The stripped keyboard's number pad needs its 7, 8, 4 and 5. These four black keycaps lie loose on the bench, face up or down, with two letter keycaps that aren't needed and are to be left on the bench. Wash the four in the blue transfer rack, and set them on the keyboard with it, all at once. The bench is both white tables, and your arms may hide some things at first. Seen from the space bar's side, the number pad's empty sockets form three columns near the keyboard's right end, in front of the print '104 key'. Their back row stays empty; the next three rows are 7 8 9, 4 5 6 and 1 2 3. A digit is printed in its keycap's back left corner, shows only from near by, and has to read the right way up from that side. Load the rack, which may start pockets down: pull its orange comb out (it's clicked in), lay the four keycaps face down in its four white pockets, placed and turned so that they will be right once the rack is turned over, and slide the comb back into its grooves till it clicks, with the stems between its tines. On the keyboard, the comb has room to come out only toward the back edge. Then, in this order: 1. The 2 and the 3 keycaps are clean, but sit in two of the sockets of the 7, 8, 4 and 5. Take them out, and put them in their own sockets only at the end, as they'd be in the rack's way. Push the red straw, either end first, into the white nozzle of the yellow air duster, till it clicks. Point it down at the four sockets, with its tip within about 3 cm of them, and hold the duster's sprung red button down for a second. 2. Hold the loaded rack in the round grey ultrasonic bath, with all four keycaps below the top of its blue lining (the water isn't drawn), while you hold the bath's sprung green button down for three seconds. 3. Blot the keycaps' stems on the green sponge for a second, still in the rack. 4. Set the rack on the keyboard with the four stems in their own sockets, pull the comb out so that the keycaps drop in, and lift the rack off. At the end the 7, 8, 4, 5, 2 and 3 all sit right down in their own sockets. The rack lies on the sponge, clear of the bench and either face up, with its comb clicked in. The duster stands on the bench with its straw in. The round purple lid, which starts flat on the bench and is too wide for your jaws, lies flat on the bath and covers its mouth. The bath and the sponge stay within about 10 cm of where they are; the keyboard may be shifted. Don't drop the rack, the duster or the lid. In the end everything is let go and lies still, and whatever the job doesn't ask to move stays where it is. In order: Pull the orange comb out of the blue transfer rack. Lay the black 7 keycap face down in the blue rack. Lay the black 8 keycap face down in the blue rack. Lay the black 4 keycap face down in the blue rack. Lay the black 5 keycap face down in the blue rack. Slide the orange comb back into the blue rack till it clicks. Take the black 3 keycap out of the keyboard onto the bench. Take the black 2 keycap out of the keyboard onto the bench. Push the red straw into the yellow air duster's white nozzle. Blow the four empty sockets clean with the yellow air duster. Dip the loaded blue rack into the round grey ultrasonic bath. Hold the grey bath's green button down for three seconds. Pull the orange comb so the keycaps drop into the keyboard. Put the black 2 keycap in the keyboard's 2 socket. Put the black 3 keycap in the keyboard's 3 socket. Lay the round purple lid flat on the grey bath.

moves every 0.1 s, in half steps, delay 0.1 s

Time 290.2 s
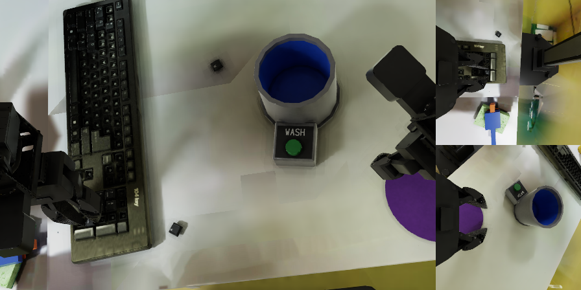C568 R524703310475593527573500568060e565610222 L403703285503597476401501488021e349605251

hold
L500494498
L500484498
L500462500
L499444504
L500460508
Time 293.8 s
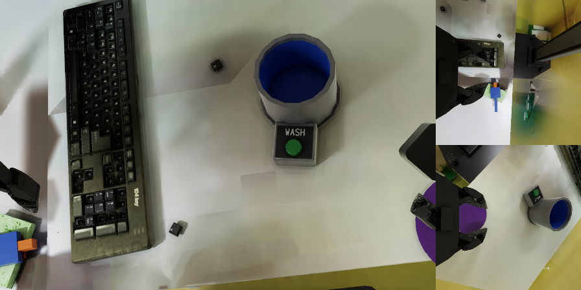C568 R538698289492584553563463568056e569594193 L388675284503597475401499488060e334590244

R511506387543484453492
R504506386540486452492
R506508386537490448492
R504512394533492447492e439528438
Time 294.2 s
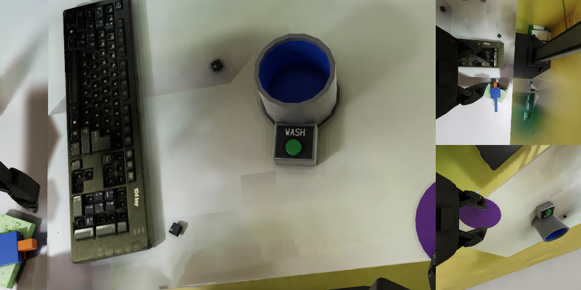C568 R541696272513563577538426555048e564590179 L388675284503597475401499488060e334590244

R502516403531496448492e423546444
R501532434522498464492
R497550460512498479492
R504556489506498488492
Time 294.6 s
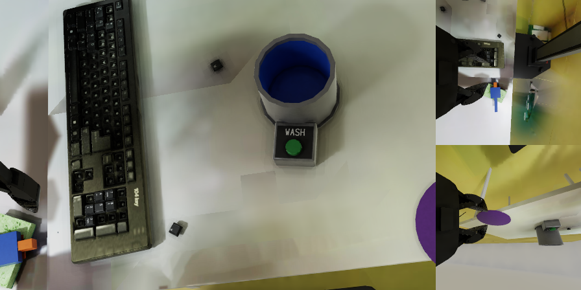C568 R543701258526543587513410541038e552598171 L388675284503597475401499488060e334590244

R498568500501500498492
R501540506502500500492
R500512502500500500495
hold
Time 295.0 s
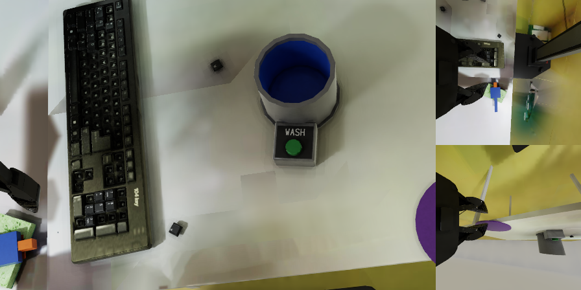C568 R542710259526542587512409540028e548605173 L388675284503597475401499488060e334590244

hold
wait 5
R505500513
R510500526
R513498540
